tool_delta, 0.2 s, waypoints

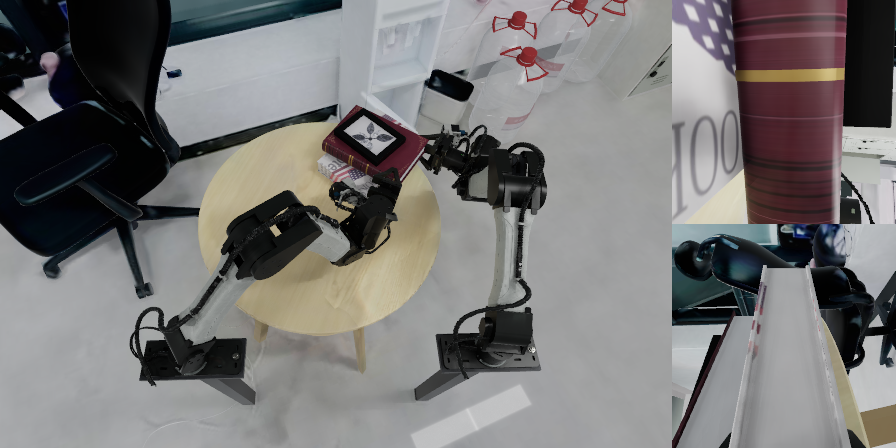R 240 875 745, -87 2 49, 1 100 -3, 40. L 147 830 574, 37 21 90, 10 -98 18, 89. Camera 899, 2 87 49, 100 -2 0

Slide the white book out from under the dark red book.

R502501499500502501460 L496501513501499498501
